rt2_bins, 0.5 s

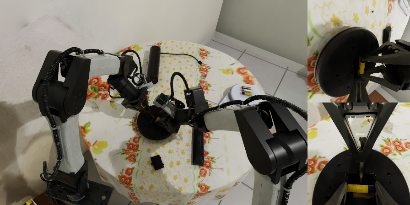R 320 86 48, 9 83 -55, 99 -12 -2, 44. L 327 134 74, -8 -66 -75, -9 -74 66, 5. Camera -113 -15 712, 60 17 -78, 27 -96 0

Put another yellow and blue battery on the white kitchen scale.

0 128 128 135 127 129 128 162 128 128 129 128 128 128 255
